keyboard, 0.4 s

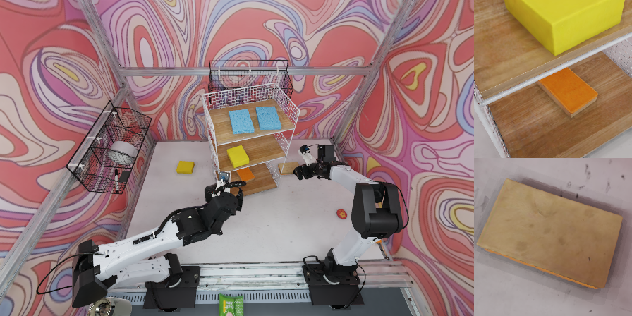R 320 781 576, -24 78 59, 91 -3 42, 91. L -36 628 375, 20 40 90, 98 1 -22, 90. Camera 884, 0 77 64, 100 0 0

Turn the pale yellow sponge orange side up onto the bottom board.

R> d2 f3 w9 L> a6 f4 s1 k1 e1
